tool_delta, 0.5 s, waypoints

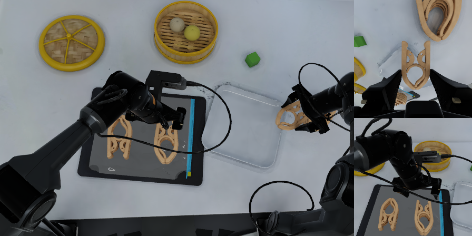R 375 809 311, -27 96 5, 51 18 -84, 68. L 0 755 273, 30 95 6, -92 28 26, 99. Camera 901, 5 94 35, 100 -5 0

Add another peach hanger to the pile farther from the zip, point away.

R305438507518445540494 L531474404550465542501
